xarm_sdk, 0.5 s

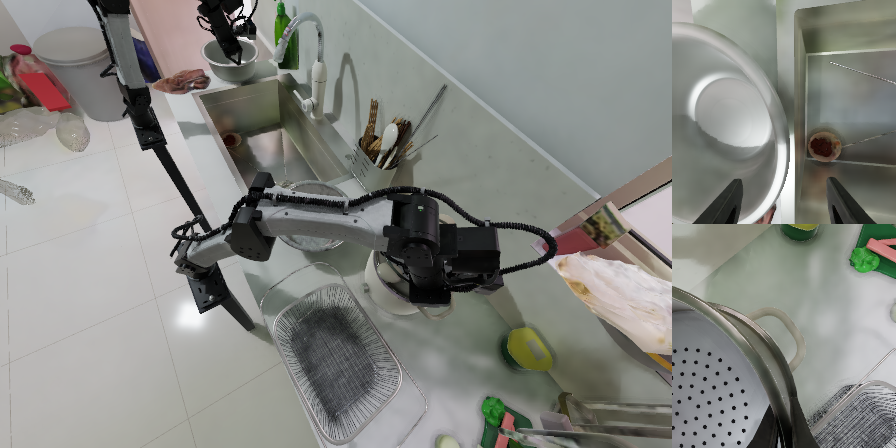R 400 -674 446, 35 -31 -88, -64 -76 2, 8. L 390 429 361, 28 19 -94, -2 -98 -20, 59. Camera 101 -679 953, 35 39 -85, 85 -52 11
right.set_servo_cartesian([400.1, -673.8, 446.1, 179.0, -28.0, -39.6])
right.set_gripper_position(74)
left.set_servo_cartesian([390.5, 429.2, 360.6, -167.8, -15.6, -4.5])
left.set_gripper_position(537)

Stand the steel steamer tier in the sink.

right.set_servo_cartesian([401.4, -673.1, 447.7, 180.0, -28.4, -40.1])
right.set_gripper_position(0)
left.set_servo_cartesian([390.2, 429.1, 364.6, -167.7, -16.6, -4.4])
left.set_gripper_position(547)
